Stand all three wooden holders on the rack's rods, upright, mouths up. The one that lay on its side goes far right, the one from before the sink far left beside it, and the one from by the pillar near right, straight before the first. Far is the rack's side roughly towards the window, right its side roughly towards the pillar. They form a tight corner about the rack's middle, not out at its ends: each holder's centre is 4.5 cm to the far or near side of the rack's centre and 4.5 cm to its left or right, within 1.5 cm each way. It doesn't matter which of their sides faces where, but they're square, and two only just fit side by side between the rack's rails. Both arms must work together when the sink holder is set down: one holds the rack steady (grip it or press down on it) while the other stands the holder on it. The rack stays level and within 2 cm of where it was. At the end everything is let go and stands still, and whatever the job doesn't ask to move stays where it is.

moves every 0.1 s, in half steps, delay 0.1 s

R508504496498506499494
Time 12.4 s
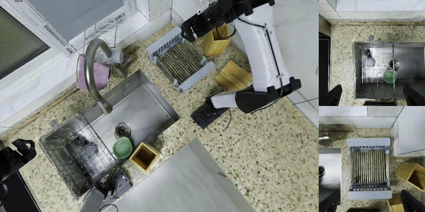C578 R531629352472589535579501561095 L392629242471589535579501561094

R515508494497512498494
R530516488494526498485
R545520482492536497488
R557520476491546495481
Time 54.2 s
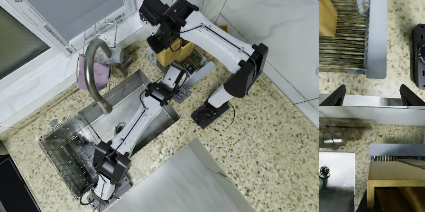C578 R498653349479595525577500564007 L527677312542583537566500425084

L538538530
L534534524
L534526524
L532524520
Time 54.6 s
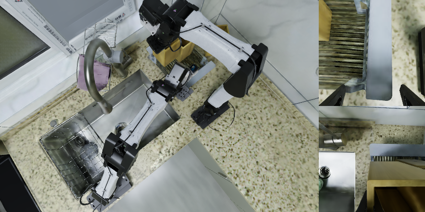C578 R498653349479595525577500564007 L531683316542583536565500424084

L528520517
L521514512
L518512512
L520512513
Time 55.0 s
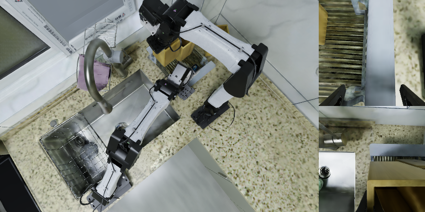C578 R498653349479595525577500564007 L533686318543583536565500424084

L522516515
L521520512
L520520511
L517514508
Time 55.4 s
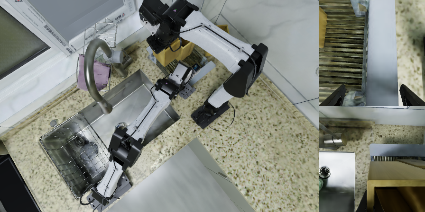C578 R498653349479595525577500564007 L535688319543583536565500424084

L515508507
L513506503
L512506504
L512506504
L512506504
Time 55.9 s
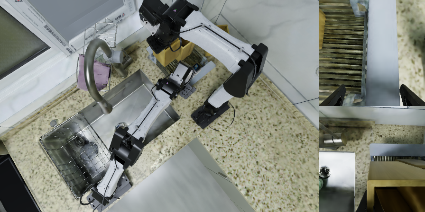C578 R498653349479595525577500564007 L535689320543582537564500424084

L509506502
L506506499
L504502501
hold
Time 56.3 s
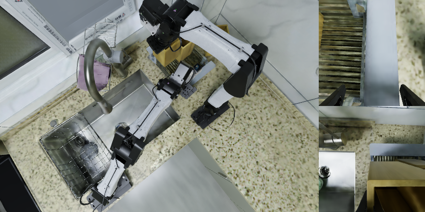C578 R498653349480595525577500564007 L536689320544582537564500423084

hold
hold
hold
hold
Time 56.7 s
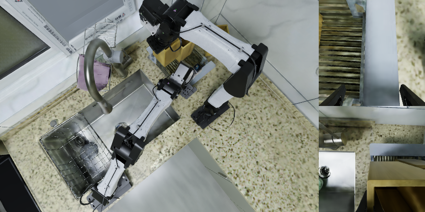C578 R498653349480595525577500564007 L537690320544582536564500423084

hold
L501498498500500500492
L502498497500500500492
L504498495500500500490
L505498494500500500494
L505498494500500500492
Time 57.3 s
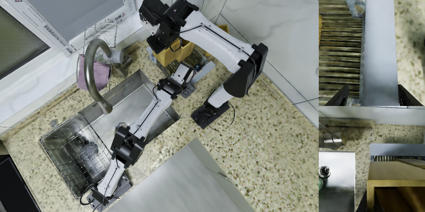C578 R498653349480595525577500564007 L537690320544582536564500423071

L503498492500498500495
L501500493500498500492
L501500493499498502494
L499502492499498502492
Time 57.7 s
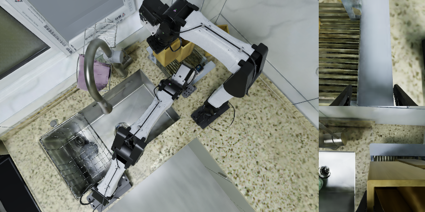C578 R498653349480595525577500564007 L538690320545581537563500422061

L497500490499496502494
L496502492499496502474
L493502492499496502476
R511508506 L496502489496498502487
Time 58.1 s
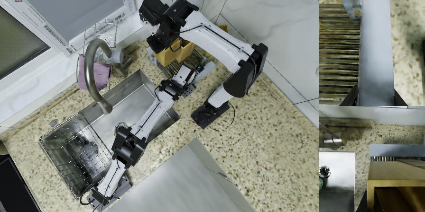C578 R498653349480595525577500564007 L539690320545581538564501423040

R522516515503500500493 L496502489496498502493
R524528514 L496500489496498502493
R521536509 L496500489496498502493
R510520503505496504493 L496500489
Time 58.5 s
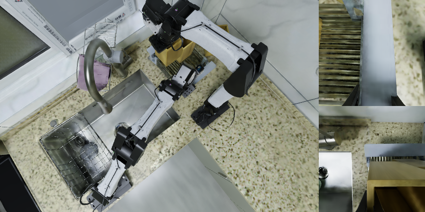C578 R502657351482596524578499562007 L539690320545581538564501423040

R502510501506496505493 L496500489
R500506503508498506493 L496502489
R502512501506498505493 L496502489
R503510500506498502493 L496500489
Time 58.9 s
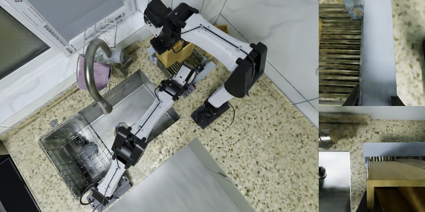C578 R502660351481595524578500563007 L539690320545581538564501423040

R503508500506498502493 L496502489
R502508501508498503493 L496502489
R503514500506498502493 L495500491
R506512499506498502493 L495502493
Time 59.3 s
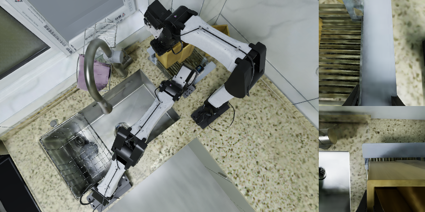C578 R501662351481595524578500563007 L539690319544581538564501423040

R506504499506498502493 L495500493
R504498501506498502493 L497500495
R504494501506498502493 L495500496
R506494499506498502493 L495500496
